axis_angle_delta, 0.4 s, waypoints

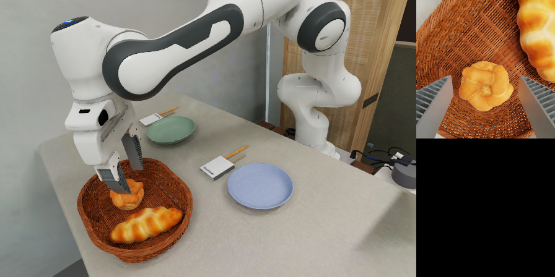R 640 -117 92, -1 -1 -100, 70 71 -1, 85. Camera 745 412 514, -47 -69 -56, -78 62 -11

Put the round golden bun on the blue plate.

position: -0.1 0.1 -5.5; rotation: 0.16 -0.11 0.98 2.9; gripper: 8.7
